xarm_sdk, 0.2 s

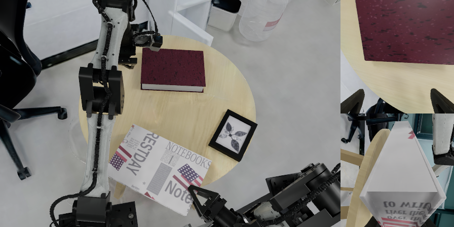R 30 45 60, 80 60 -6, -1 11 99, 40. L 511 153 81, 12 -19 -97, -97 19 -15, 94. Camera -118 207 852, 44 -16 -88, -19 -98 9
right.set_servo_cartesian([30.4, 45.2, 59.8, 93.2, 5.2, 127.3])
right.set_gripper_position(364)
left.set_servo_cartesian([510.8, 152.9, 81.2, -171.1, -9.3, -102.5])
left.set_gripper_position(850)

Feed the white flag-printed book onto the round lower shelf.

right.set_servo_cartesian([25.5, 52.6, 72.9, 92.0, 0.3, 127.3])
right.set_gripper_position(5)
left.set_servo_cartesian([503.3, 152.6, 73.3, -173.6, -9.8, -102.1])
